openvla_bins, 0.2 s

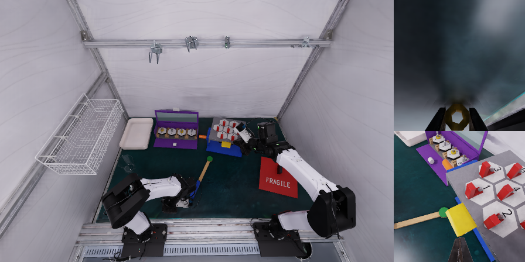R 199 60 822, -61 -2 80, 66 -56 49, 0. L -160 389 816, -40 63 66, 9 75 -66, 22. Camera 887, 0 -66 -75

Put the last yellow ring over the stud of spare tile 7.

128 128 128 128 128 128 0 127 125 123 127 127 129 48
